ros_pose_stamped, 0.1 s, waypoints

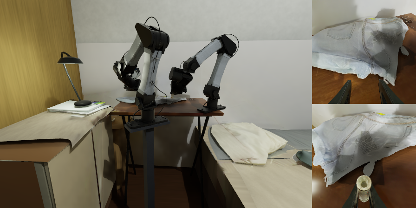R 181 -53 98, 79 -4 -61, -24 -94 -24, 18. L 293 149 121, 48 -69 -53, -81 -58 2, 46. Camera -584 529 262, 84 -49 -24, -51 -86 0
right_pose: {position: {x: 0.1812, y: -0.0533, z: 0.0980}, orientation: {x: -0.883, y: 0.164, z: -0.437, w: 0.056}}
right_gripper: {position: 0.0183}
left_pose: {position: {x: 0.2929, y: 0.1493, z: 0.1210}, orientation: {x: 0.782, y: -0.396, z: 0.425, w: 0.229}}
left_gripper: {position: 0.0461}

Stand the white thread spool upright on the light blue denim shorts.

right_pose: {position: {x: 0.1872, y: -0.0275, z: 0.1004}, orientation: {x: -0.823, y: 0.029, z: -0.568, w: 0.012}}
right_gripper: {position: 0.0117}
left_pose: {position: {x: 0.2925, y: 0.1484, z: 0.1213}, orientation: {x: 0.782, y: -0.395, z: 0.424, w: 0.231}}
left_gripper: {position: 0.0464}
